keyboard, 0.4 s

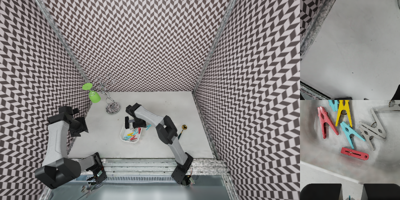R -49 795 383, 5 100 -5, -17 6 98, 2. L -476 704 289, -15 96 26, 87 0 49, 49. Camera 881, -1 77 64, 100 2 0

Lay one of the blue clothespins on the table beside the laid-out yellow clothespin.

R> d15 f13 s10 k4 q16 x2 L> x1
